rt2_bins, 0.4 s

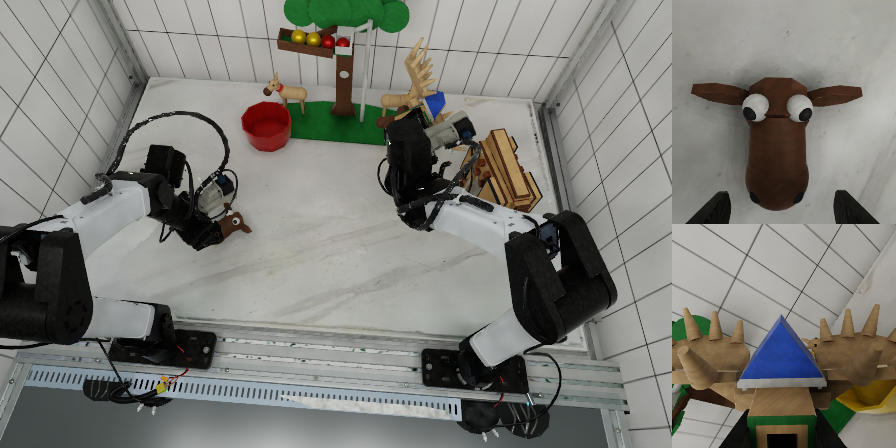R 432 -168 239, 96 -22 -17, -27 -52 -81, 31. L 248 258 62, 22 -24 -94, -69 -72 2, 64. Camera -147 -41 847, 48 3 -88, 7 -100 1

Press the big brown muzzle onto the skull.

0 128 128 128 128 128 128 255 128 128 128 127 127 128 79
